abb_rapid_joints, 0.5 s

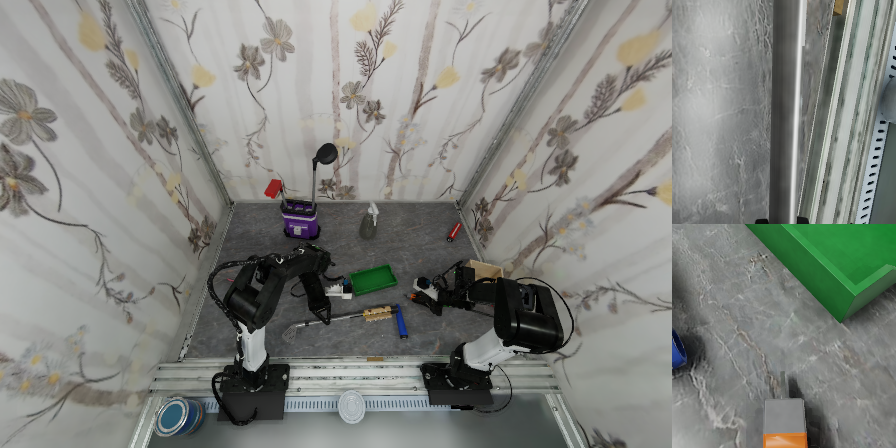R joints -14 92 29 -17 -49 -79, 250 -237 16, 29 70 -65, 93 -35 3, 17. L joints -32 109 68 -73 38 50, 154 91 75, -61 -34 -72, -73 -13 68, 11. Camera -112 73 897, 63 -2 -78, -1 -100 1
T_ROB_R: MoveAbsJ [-14.3,91.8,29.5,-16.6,-48.7,-79.4], vmax, fine, tool0;
T_ROB_R: g_MoveTo 16.9;
T_ROB_L: MoveAbsJ [-32.0,108.8,68.1,-73.4,38.4,50.3], vmax, fine, tool0;
T_ROB_L: g_MoveTo 10.8;

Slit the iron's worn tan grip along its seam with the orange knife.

T_ROB_R: MoveAbsJ [-14.1,92.2,29.0,-17.2,-49.7,-79.6], vmax, fine, tool0;
T_ROB_R: g_MoveTo 0.0;
T_ROB_L: MoveAbsJ [-32.3,109.5,69.3,-70.9,41.3,53.7], vmax, fine, tool0;
T_ROB_L: g_MoveTo 0.0;
